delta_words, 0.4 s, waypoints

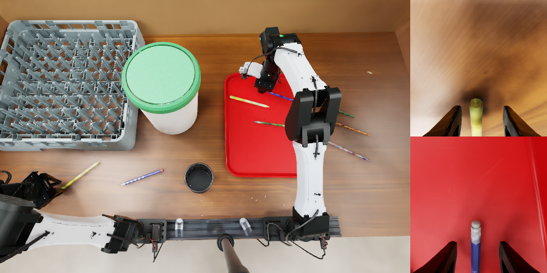R 221 764 444, 2 100 2, 37 -3 93, 35. L -489 766 67, 22 95 21, -65 -2 76, 34. Camera 785, 0 95 31, 100 0 0

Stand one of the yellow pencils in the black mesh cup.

R right 1 down 5 near 4 tipaway 0 close 1 L right 11 down 6 away 3 cw 1 tipright 1 open 1
